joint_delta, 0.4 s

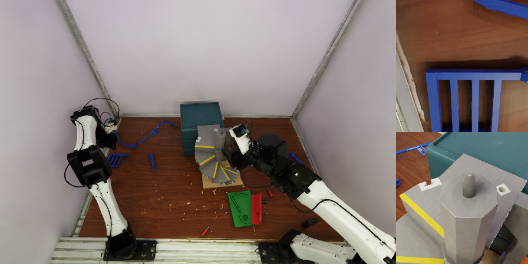R joints 37 62 63 -28 -1 -2, 292 -79 309, 70 56 -44, 63 -78 2, 56. L joints 24 137 133 -82 1 34, 432 501 98, 8 0 -100, -16 -99 -1, 56. Camera -110 35 874, 64 1 -77, 2 -100 0

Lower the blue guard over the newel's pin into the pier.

R500500500500500500501 L514526519464486504501
